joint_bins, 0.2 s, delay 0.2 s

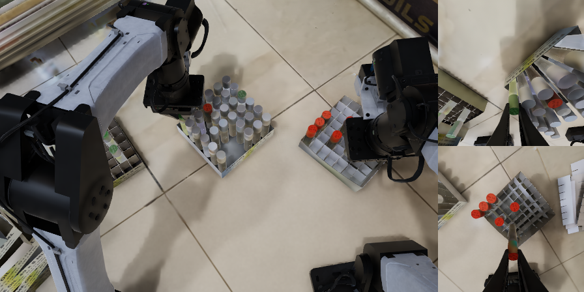R joints -5 63 49 -61 2 2, 212 -251 128, 24 -4 -97, -12 -99 2, 15. L joints -26 119 98 -70 0 -14, 353 54 86, -2 0 -100, -22 -98 0, 15. Camera 6 0 705, 40 -1 -92, -15 -99 -5

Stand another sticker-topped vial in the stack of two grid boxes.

127 129 129 128 128 127 24 128 128 128 128 128 128 29
